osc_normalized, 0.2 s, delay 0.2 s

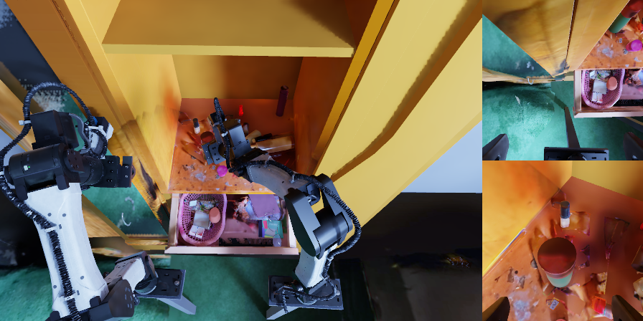R 412 62 157, 67 47 -57, 57 -82 -2, 82. L 192 278 319, 50 0 -87, 2 -100 1, 94. Camera -127 -37 895, 54 2 -84, 5 -100 2

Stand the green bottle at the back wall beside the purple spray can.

[-0.001, 0.002, 0.001, 0.000, 0.000, 0.000, -0.76, 0.000, 0.000, 0.000, 0.000, 0.000, 0.000, -1.00]
